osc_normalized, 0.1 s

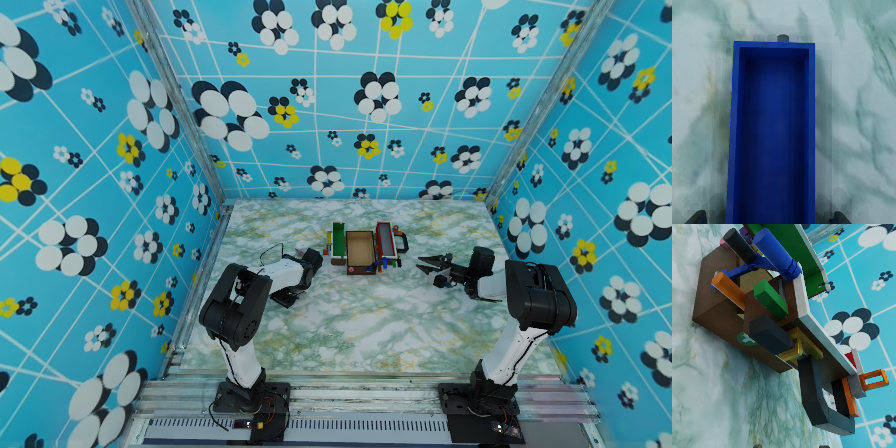R 376 -205 93, 44 89 -14, 53 -12 84, 25. L 303 267 21, 22 48 -85, 93 -36 4, 60. Camera -118 69 883, 64 1 -77, 1 -100 -1

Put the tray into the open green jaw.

[0.000, 0.000, 0.000, 0.000, 0.000, 0.000, 0.43, 0.000, 0.000, 0.000, 0.000, 0.000, 0.000, -0.28]
